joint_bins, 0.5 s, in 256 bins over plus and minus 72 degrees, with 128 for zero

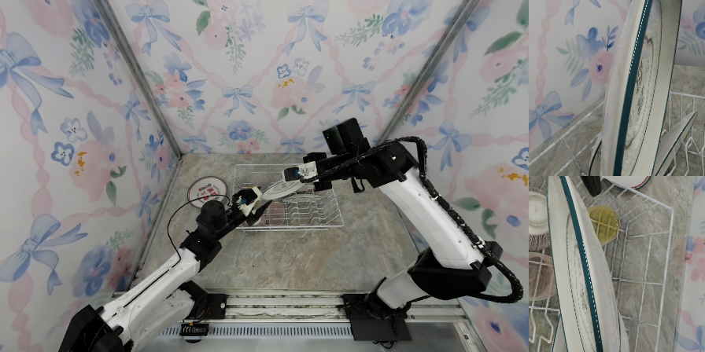R joints 38 95 118 -70 -12 -68, 303 -29 354, 38 57 -73, 82 15 55, 5. L joints -31 57 31 24 17 16, 280 78 277, 66 -75 -4, -73 -63 -25, 55. Camera -49 75 796, 62 0 -78, 0 -100 0

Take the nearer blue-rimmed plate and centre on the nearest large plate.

128 128 128 128 128 128 0 128 128 128 127 128 128 151
